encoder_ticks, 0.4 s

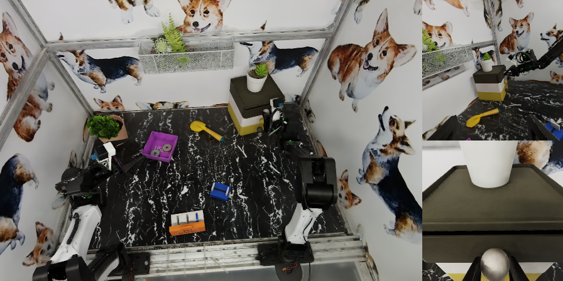R joints -8 107 64 28 -19 -5, 545 -313 179, 94 22 -26, 23 -97 0, 29. L joints 10 62 33 50 66 -10, 295 200 333, 53 -84 15, -82 -55 -17, 76. Camera -110 -26 954, 56 -3 -83, -6 -100 -1
1951,3262,2771,2371,1829,1988,29,2157,2756,2424,2621,2798,1940,76

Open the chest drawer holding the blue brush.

1910,3103,2665,2176,1789,1935,18,2157,2756,2424,2621,2798,1940,76
